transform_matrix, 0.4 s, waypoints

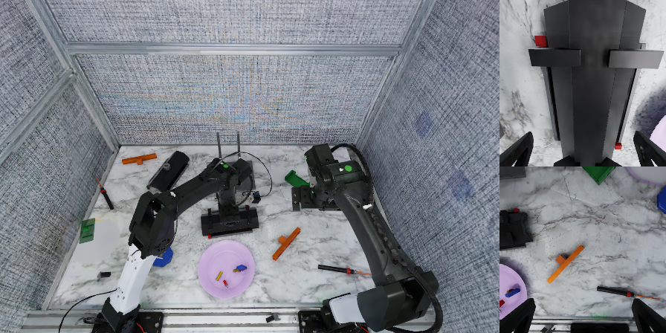R 276 -247 233, 30 0 -95, 0 -100 0, 95. L 348 16 66, 3 0 -100, -99 -17 -3, 95. Camera -126 -51 887, 65 -1 -76, -1 -100 1
right matrix: 0.954 -0.002 0.300 0.276 -0.002 -1.000 -0.001 -0.247 0.300 0.001 -0.954 0.233; gripper: 0.095
left matrix: 0.168 -0.985 0.035 0.348 -0.986 -0.168 -0.005 0.016 0.010 -0.033 -0.999 0.066; gripper: 0.095

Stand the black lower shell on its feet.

right matrix: 0.955 -0.003 0.298 0.276 -0.003 -1.000 -0.001 -0.247 0.298 0.000 -0.955 0.232
left matrix: 0.155 -0.988 0.005 0.345 -0.988 -0.155 0.013 0.018 -0.012 -0.007 -1.000 0.055
